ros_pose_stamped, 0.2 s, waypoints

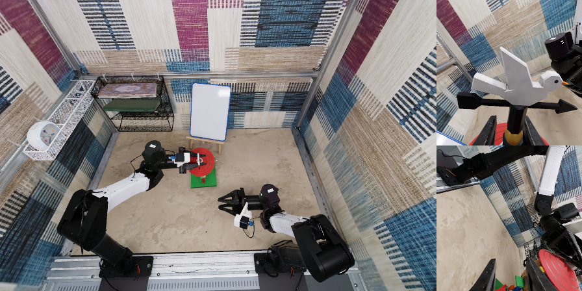R 181 -77 177, -1 100 0, 44 0 90, 30. L 322 -7 277, 4 -100 0, -88 -3 -47, 28. Camera -107 -65 902, 62 -1 -78, -2 -100 -1
right_pose: {position: {x: 0.1807, y: -0.0775, z: 0.1768}, orientation: {x: -0.157, y: -0.688, z: -0.689, w: 0.165}}
right_gripper: {position: 0.0300}
left_pose: {position: {x: 0.3221, y: -0.0074, z: 0.2774}, orientation: {x: 0.375, y: -0.600, z: 0.612, w: 0.353}}
left_gripper: {position: 0.0284}

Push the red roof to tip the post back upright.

right_pose: {position: {x: 0.1807, y: -0.0774, z: 0.1765}, orientation: {x: -0.158, y: -0.688, z: -0.689, w: 0.166}}
left_pose: {position: {x: 0.3614, y: 0.0005, z: 0.2955}, orientation: {x: 0.430, y: -0.560, z: 0.581, w: 0.405}}
left_gripper: {position: 0.0276}
